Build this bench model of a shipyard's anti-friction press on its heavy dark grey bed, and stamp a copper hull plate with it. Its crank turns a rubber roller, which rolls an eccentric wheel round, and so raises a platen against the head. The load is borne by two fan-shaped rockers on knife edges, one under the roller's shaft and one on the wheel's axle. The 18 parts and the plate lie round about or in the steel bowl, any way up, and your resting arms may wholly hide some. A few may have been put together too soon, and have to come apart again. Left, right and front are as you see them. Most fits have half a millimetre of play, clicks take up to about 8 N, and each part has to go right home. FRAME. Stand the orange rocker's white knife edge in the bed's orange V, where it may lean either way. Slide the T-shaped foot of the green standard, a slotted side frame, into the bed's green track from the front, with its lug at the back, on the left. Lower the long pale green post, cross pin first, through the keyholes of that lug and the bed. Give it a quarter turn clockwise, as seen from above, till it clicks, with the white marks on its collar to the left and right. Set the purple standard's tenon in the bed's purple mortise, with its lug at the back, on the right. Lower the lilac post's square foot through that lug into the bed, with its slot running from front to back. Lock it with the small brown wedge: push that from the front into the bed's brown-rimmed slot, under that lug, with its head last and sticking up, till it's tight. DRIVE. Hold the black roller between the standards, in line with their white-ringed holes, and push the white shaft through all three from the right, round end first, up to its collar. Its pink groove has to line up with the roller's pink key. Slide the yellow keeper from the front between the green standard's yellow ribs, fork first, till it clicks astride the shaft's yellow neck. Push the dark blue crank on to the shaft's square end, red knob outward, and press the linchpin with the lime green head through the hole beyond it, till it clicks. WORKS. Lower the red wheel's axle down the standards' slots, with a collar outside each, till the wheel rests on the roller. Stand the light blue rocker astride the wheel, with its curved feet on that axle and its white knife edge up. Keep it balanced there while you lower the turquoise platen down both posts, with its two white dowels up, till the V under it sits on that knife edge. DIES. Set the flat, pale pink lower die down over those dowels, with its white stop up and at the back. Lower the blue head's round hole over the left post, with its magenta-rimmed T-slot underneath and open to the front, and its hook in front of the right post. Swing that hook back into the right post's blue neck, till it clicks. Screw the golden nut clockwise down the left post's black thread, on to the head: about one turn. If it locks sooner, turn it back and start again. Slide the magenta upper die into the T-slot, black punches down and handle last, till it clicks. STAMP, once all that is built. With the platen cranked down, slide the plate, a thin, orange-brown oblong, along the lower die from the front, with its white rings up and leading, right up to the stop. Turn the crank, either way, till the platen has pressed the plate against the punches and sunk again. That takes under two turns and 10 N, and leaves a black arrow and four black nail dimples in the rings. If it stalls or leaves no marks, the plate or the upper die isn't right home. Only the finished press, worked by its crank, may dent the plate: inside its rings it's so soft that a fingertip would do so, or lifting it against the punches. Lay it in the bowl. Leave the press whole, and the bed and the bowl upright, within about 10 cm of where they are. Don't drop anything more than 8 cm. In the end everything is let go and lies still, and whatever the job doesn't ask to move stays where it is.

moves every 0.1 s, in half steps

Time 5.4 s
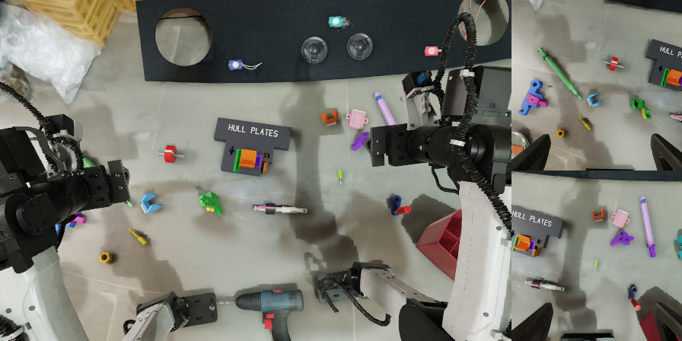C572 R566630308494589546599500513094 L429628288492587549599500517094

R495512524504498500500 L516504520511520495500
R490526547506494499500 L533506540523538491500
R483564576502492498500 L548518554538560486500
R476592600497488496500 L555514559553574482500
R479614610489488495470 L556506555564578484500
